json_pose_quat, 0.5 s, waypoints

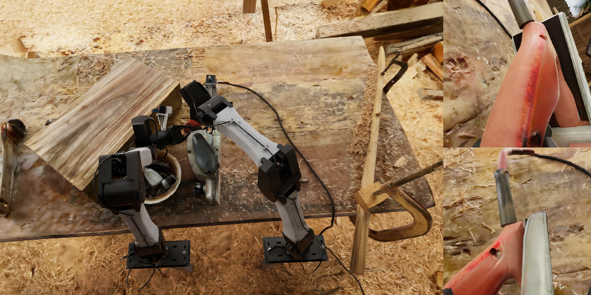R 455 29 185, 65 -10 -76, -12 -99 3, 95. L 420 120 109, 47 -85 -25, -40 -45 80, 42. Camera -105 10 971, 46 -1 -89, -4 -100 -1
{"right": {"position": [0.455, 0.029, 0.185], "rotation": [0.034, 0.935, -0.053, 0.348], "gripper": 0.095}, "left": {"position": [0.420, 0.120, 0.109], "rotation": [0.523, 0.789, -0.037, 0.322], "gripper": 0.042}}

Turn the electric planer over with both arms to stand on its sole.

{"right": {"position": [0.457, 0.019, 0.178], "rotation": [0.053, 0.934, -0.013, 0.354], "gripper": 0.091}, "left": {"position": [0.424, 0.124, 0.102], "rotation": [0.517, 0.796, -0.006, 0.313], "gripper": 0.000}}
